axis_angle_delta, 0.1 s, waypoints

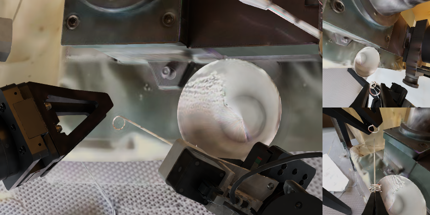R 191 13 123, 47 82 -32, 87 -50 0, 2. L 231 95 193, 44 -54 -72, 25 -70 67, 18. Camera 151 -200 722, 14 39 -91, 6 -92 -39

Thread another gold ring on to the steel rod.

right position: 0.0 -0.1 0.0; rotation: 0.63 0.20 -0.75 0.9; gripper: 0.0
left position: 0.0 0.1 -0.2; rotation: 0.40 -0.17 -0.90 0.8; gripper: 1.7
